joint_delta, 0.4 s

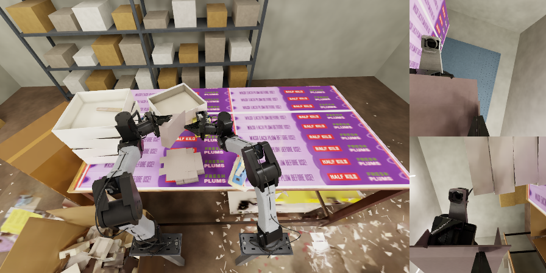R joints 21 121 83 46 -64 106, 440 104 267, 7 100 6, -16 7 -99, 0. L joints 13 90 65 28 70 -111, 425 168 351, 55 -83 2, 25 19 95, 1. Camera -125 6 860, 65 2 -76, 0 -100 -2

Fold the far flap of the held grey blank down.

R490548570515453539500 L500500498500500500499
